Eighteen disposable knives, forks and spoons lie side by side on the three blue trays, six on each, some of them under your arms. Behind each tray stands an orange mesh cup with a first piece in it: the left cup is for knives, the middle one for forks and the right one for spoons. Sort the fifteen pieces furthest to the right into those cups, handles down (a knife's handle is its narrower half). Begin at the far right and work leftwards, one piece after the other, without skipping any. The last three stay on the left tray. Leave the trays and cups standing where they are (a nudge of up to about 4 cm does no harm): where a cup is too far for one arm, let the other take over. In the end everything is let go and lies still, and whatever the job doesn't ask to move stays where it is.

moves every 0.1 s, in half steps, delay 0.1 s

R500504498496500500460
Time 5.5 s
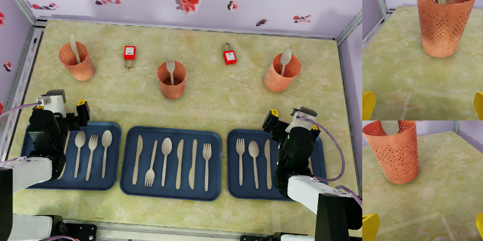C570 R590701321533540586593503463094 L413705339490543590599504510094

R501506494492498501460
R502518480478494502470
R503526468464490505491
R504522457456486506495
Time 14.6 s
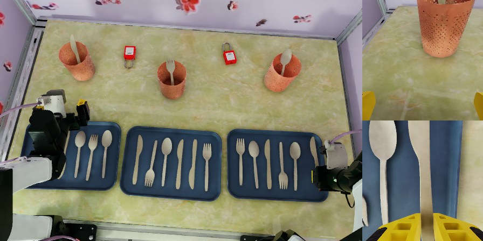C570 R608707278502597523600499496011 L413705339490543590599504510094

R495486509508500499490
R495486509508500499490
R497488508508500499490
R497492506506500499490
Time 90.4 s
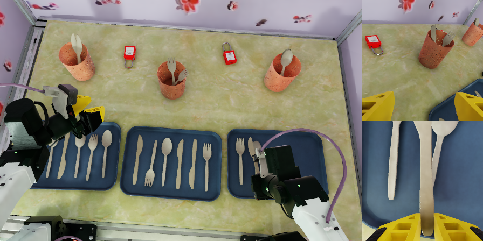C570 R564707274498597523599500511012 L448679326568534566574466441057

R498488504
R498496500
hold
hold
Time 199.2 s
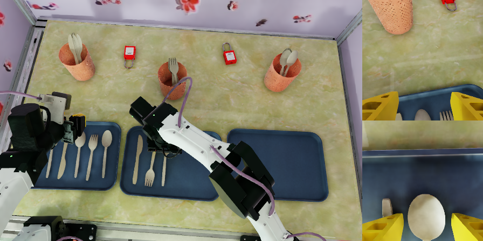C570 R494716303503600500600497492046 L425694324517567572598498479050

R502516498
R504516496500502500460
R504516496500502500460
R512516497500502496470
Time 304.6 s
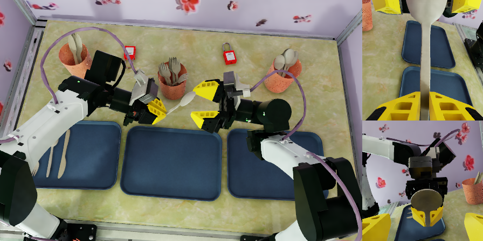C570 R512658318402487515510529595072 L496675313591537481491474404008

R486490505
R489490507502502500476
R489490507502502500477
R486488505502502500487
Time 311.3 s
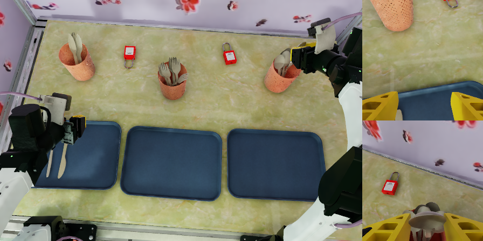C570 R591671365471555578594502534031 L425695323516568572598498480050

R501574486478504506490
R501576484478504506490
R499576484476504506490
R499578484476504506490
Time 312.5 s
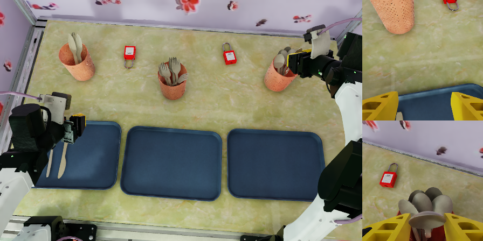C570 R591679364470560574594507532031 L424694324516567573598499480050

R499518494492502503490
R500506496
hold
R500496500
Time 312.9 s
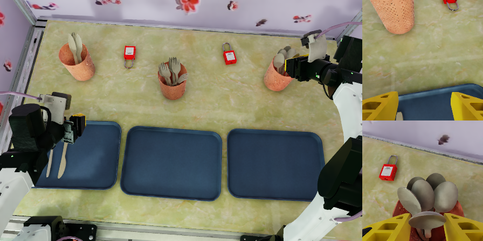C570 R591683363470563571595510531031 L424694324516567573598499480050

R500494502
R500494502
R500496502
R500494502
R500494502
R500494502
R500494502
R500494502502498500522 L500500500500500500540
R500494502502500500522 L500500500500500500540
R500494502502500500520 L500500500500500500525
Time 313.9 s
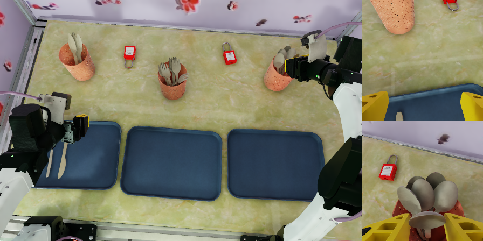C570 R591683362470564571595510531042 L424694324516567573598499480079

R500494502 L500500500500500500505
R500494500
R500494500
R501488494
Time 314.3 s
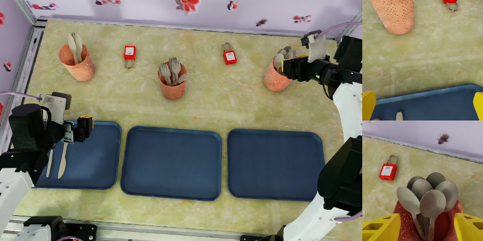C570 R591683362470564571595510531052 L424694324516567573598499480093

R503482488500498500500
R511458471502500498500
R520434456
R518424458506502497500
R515424442509508493540
R506438431511512489540
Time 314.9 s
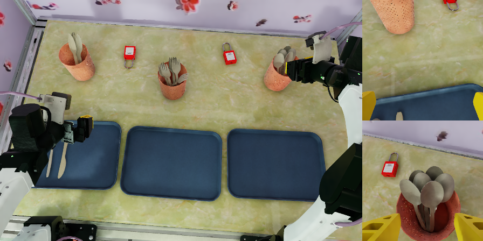C570 R593679358471565571595511529061 L424694324516567573598499480093

R493470418509518489523
R493484424511522487500
R492492436511524489500
R485494445513524489500
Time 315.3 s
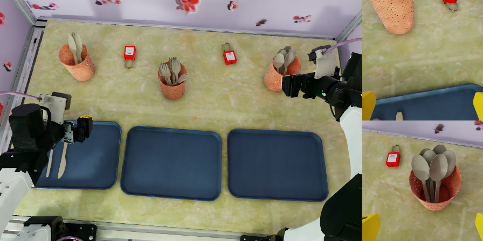C570 R591678344479566572597508522093 L424694324516567573598499480093

R481496449513520489500
R479498448513520491500
R482500451513518491500
R482502451511518491500
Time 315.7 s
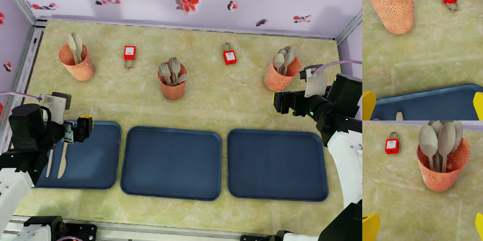C570 R587682333487568572599505513093 L424694324516567573598499480093

R480504452511518493500
R479506450511516493500
R480508452511514493500
R482506457511512493500
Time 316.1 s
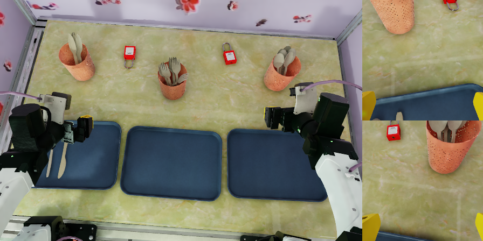C570 R581687323492569572600503508093 L424694324516567573598499480093

R489498471512510495500
R490496479512508495500
R491494485510504497500
R487494485510502497500
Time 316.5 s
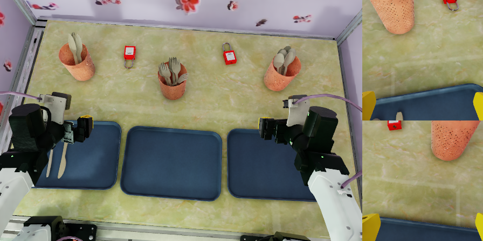C570 R578690317495569572600501505093 L424694324516567573598499480093

R489494487510500497500
R491492489510500497500
R493492491510500497500
R496488496510500497500
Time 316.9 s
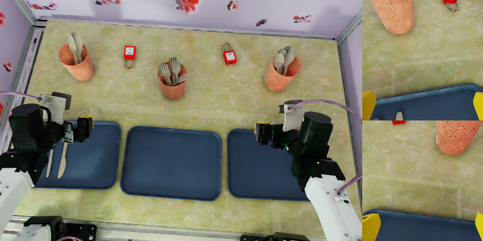C570 R576692314495569572600501506093 L424694324516567573598499480093

R493490495510500497500
R491490495510500497500
R493492493508500497500
R498490496508500497500
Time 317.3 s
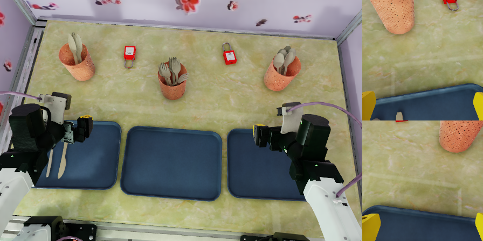C570 R574693313494569572600501507093 L424694324516567573598499480093

R500488500510502497500
R500488500510502497500
R502488500510502497500
R502486502510502497500
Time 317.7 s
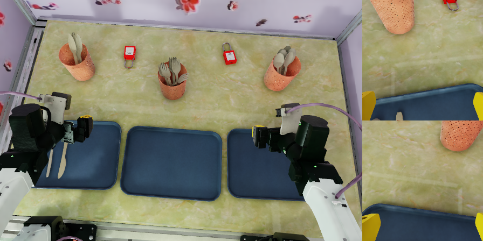C570 R574693312494570572600501508093 L424694324516567573598499480093

R502486504510502497500
R500486504508502497500
R500490504
R500496502
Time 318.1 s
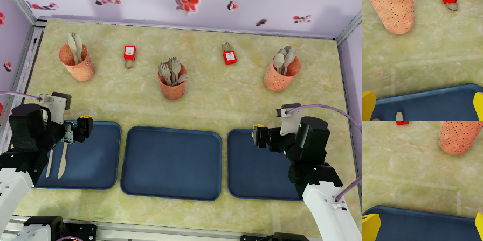C570 R574691312495567574600500507093 L424694324516567573598499480093

hold
hold
hold
hold
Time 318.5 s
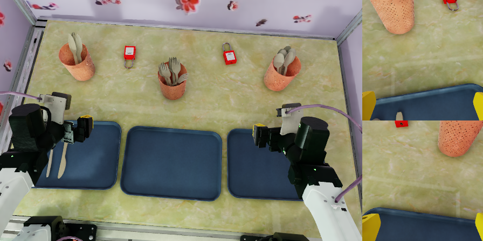C570 R574691313495567575600500507093 L424694324516567573598499480093

hold
hold
hold
hold
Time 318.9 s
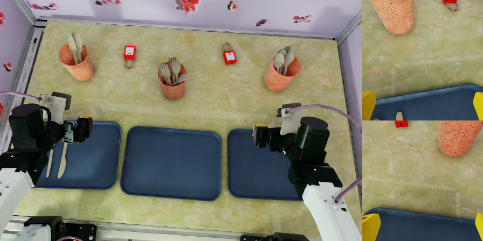C570 R574691313495567575600500506093 L424694324516567573598499480093

hold
hold
hold
hold
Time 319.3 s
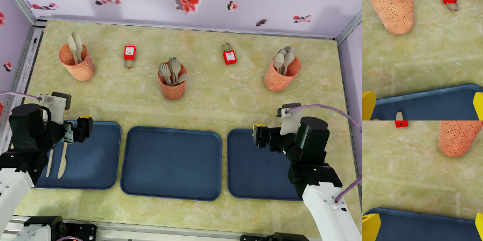C570 R574691313495567575600500506093 L424694324516567573598499480093

hold
hold
hold
hold
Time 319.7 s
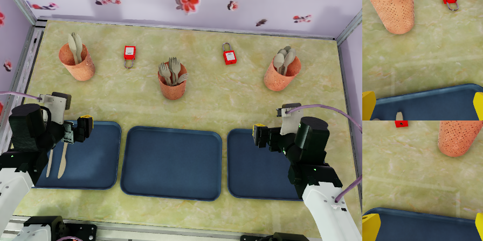C570 R574691313495567575600500506093 L424694324516567573598499480093

done
